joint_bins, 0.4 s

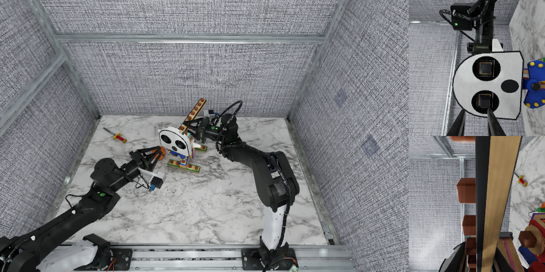R joints 21 111 71 41 -50 90, 443 7 250, 32 95 1, 1 1 -100, 27. L joints -23 60 27 35 23 90, 299 102 267, 69 -72 3, 2 -1 -100, 25. Camera -128 -60 869, 64 -1 -77, 0 -100 1

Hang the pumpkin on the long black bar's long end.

129 127 128 127 123 125 0 159 110 117 101 165 101 98
